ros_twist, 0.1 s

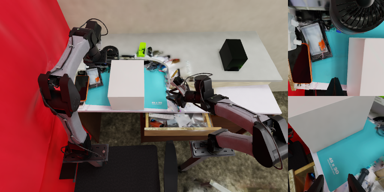R 247 -112 114, 42 76 -50, 86 -51 -6, 38. L 395 242 185, 27 -1 -96, -3 -100 0, 0. Camera -191 45 861, 50 -3 -86, -4 -100 1

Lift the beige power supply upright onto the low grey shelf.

right_twist: {linear: {x: 0.018, y: 0.088, z: -0.059}, angular: {x: 0.18, y: -0.08, z: 0.25}}
right_gripper: {position: 0.037}
left_twist: {linear: {x: 0.041, y: -0.023, z: -0.037}, angular: {x: 0.00, y: 0.00, z: 0.00}}
left_gripper: {position: 0.000}
